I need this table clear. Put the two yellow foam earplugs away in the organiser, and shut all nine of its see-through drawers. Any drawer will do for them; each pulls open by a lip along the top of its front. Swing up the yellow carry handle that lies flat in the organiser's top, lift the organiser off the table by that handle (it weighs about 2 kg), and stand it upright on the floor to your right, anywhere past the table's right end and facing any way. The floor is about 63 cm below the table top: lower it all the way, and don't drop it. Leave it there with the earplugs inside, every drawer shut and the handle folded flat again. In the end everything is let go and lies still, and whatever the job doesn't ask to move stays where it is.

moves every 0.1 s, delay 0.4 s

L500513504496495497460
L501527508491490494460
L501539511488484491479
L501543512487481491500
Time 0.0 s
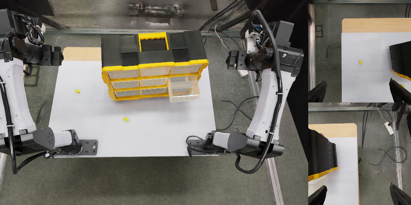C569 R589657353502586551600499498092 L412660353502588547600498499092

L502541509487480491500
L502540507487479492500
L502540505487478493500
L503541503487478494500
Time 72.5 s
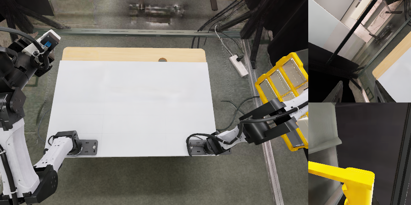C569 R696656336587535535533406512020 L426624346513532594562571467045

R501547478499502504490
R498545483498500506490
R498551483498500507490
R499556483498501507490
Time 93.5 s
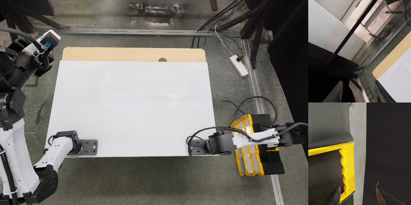C569 R712805302572569511569428503050 L426624346513532594562571467045

R479487504500499502500
R483485504
R486482505501500500500
R490483505
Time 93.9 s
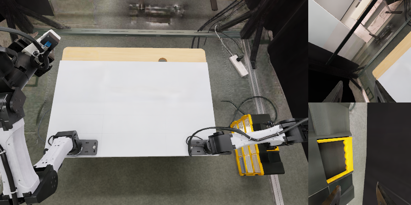C569 R701790301568572511572431503050 L426624346513532594562571467045

R492486505500500500500
R493488504
R493489504
R493490504
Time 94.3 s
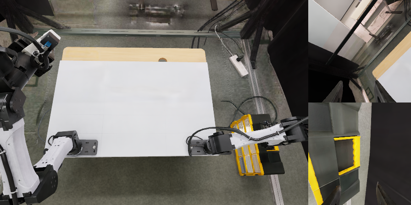C569 R693787301565575511575434504050 L426624346513532594562571467045

R493490504500500500500
R494490504
R498490504
R499493504
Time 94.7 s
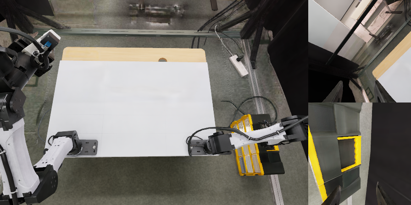C569 R690785301564576511576435504050 L426624346513532594562571467045

R501494504
R501494504
R501494504
R501494504
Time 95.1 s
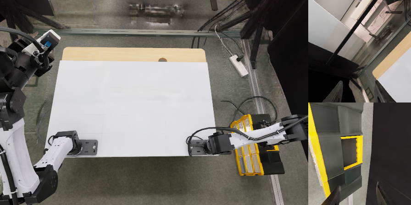C569 R688784301564576511576436504050 L426624346513532594562571467045

R501494504
R502494503
R502496502
hold
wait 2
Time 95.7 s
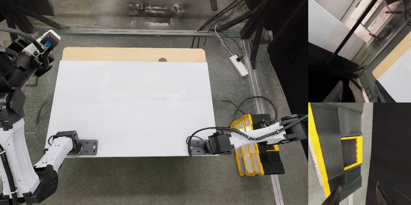C569 R688783302564576511576435504050 L426624346513532594562571467045

hold
hold
hold
hold
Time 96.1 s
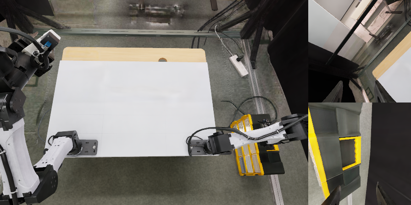C569 R688782302565576511576435504050 L426624346513532594562571467045

hold
hold
hold
hold
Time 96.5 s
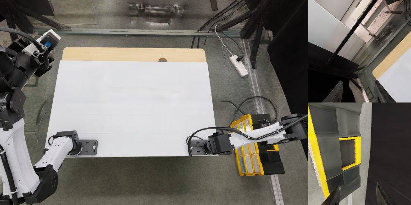C569 R688782302565576511576435504050 L426624346513532594562571467045

hold
hold
hold
hold
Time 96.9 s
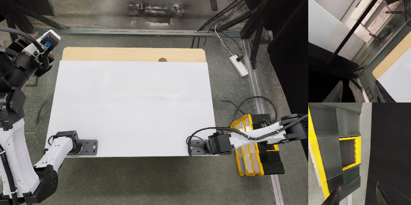C569 R688782302565576511576435504050 L426624346513532594562571467045

done
